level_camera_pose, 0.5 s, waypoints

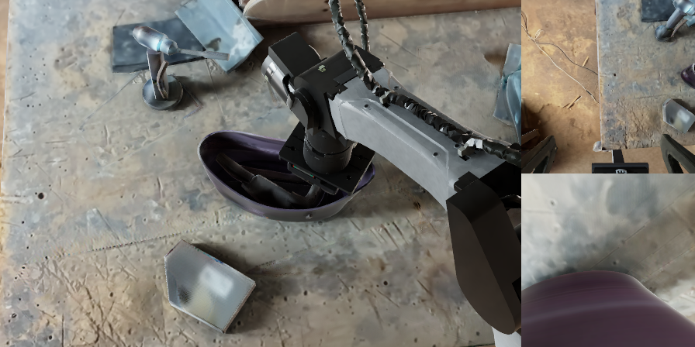R 62 818 347, 0 100 0, 86 0 -51, 20. L -348 561 250, -3 89 45, 100 0 8, 93. Camera 859, -2 92 40, 100 2 0
R516705337500600500586500449020 L413640313497589545600500508093

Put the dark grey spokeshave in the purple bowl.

R515704337500600499586500449035
